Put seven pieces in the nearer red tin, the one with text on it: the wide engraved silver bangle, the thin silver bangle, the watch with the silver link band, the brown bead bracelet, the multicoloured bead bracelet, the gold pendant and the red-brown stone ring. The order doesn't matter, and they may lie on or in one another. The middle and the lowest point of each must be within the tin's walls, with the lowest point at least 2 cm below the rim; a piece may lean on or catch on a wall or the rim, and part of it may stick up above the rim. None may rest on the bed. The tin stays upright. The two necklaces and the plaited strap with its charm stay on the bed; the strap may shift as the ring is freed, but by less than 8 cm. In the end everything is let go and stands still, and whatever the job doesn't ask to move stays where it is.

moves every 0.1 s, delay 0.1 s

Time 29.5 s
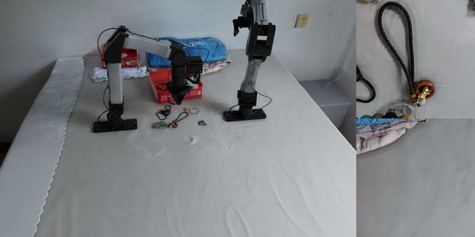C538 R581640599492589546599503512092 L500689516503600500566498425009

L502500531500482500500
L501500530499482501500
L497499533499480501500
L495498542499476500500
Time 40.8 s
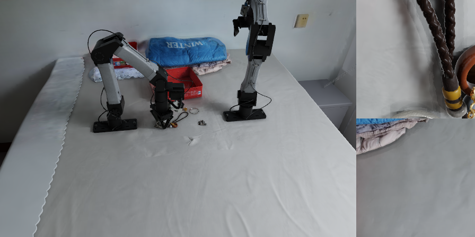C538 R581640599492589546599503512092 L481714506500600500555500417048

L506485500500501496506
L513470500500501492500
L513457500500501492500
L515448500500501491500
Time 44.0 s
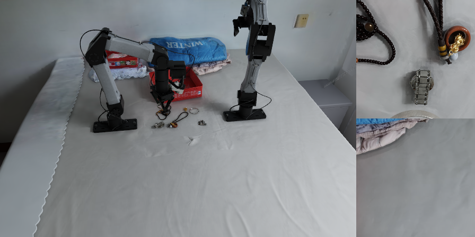C538 R581640599492589546599503512092 L482692512500600499557499418048

L516489532501489496500
L515493534501488497500
L513496538501483498500
L512497538501480499500
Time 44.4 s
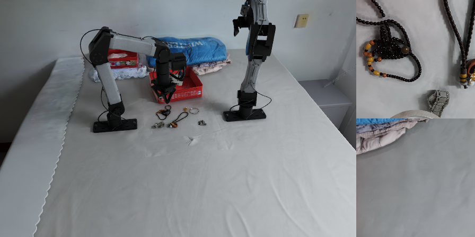C538 R581640599492589546599503512092 L484690523502600500569498428048

L513497539501478498500
L514496541501476498500
L515496543501475498500
L516496544501475498500
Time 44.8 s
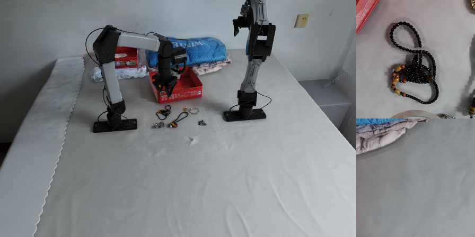C538 R581640599492589546599503512092 L485690535501600500584499446048

L513498543501474499500
L510498541500474500500
L510498542500473500500
L511498543501473499500
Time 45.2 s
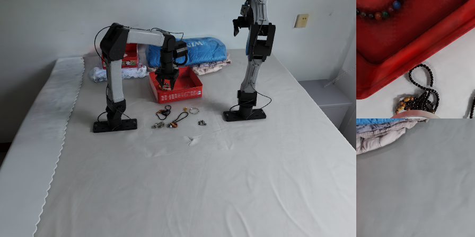C538 R581640599492589546599503512092 L487690549501600500595499469048

L511499543501473499500
L511500542501473499500
L512504541501473498500
L513508539502473498500
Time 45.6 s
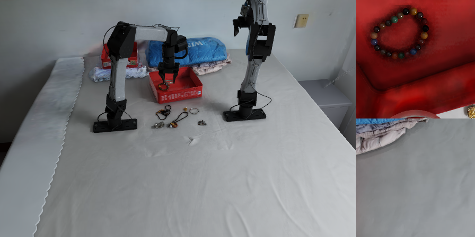C538 R581640599492589546599503512092 L489690562501600500600499496048

L512517535501478498500
L512524533502483498500
L507533523500488500500
L503536513499492502500
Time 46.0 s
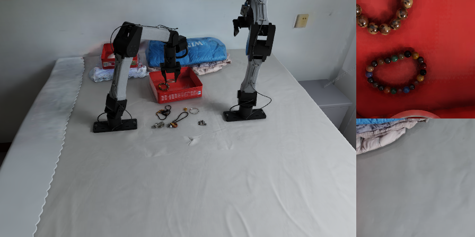C538 R581640599492589546599503512092 L491696572502600501599498516048

L499536505498494503500
L497529501497496503500
L498526504498496502500
L501523506500496501500
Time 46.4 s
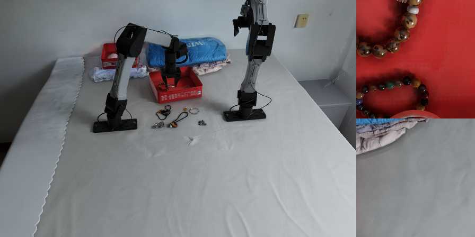C538 R581640599492589546599503512092 L491704573501600500598500520048

L502524505500496501500
L501523503499496502500
L500520504499496502500
L500518504499497502500
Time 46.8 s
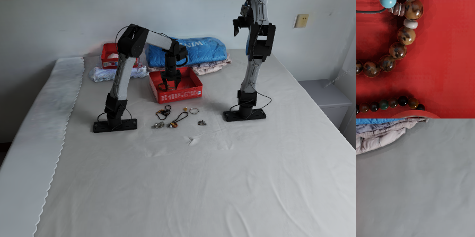C538 R581640599492589546599503512092 L491709574501600500598499522048

L500515504500497501500
L503512501500498501500
L505510498500499501500
L507509496500500501500
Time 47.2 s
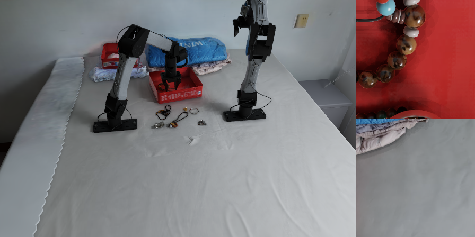C538 R581640599492589546599503512092 L491711575501600500597499522048

L506509497
L505509498
L505509498
L505509498
L505509498
L505508498
L505508498
L504507498
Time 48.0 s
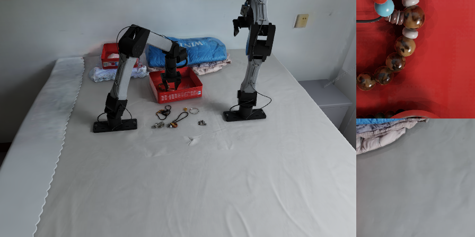C538 R581640599492589546599503512092 L491711575501600500597499523048

L504507498
L504507498
L504506498
L504506498
L504506498
L504506498
L504506498
L503505499
L501503500
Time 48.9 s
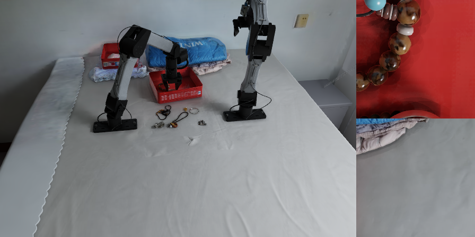C538 R581640599492589546599503512092 L492713574500600499597500523048

hold
hold
hold
L500500501500500501515
L500500501500500501515
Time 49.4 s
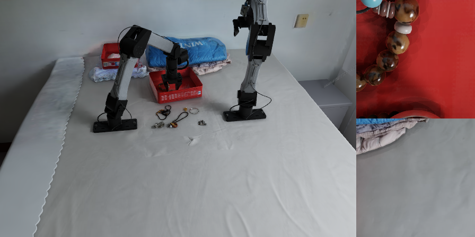C538 R581640599492589546599503512092 L492713574500600499597500523051

L502486503502501499508
L504471505503502498500
L507458508505503496500
L511447512508503493500
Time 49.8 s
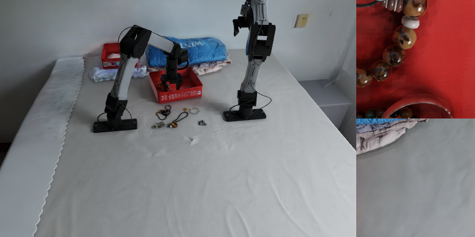C538 R581640599492589546599503512092 L491712573499600498597502523062

L509440510508504493500
L506436507507505494500
L503439499506508495500
L501444492506511495500
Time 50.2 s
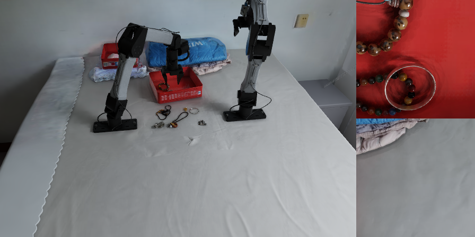C538 R581640599492589546599503512092 L492699574500600499598500521062

L497461479505517496500
L495475470504521497500
L493486473502518499500
L492491471502519499500
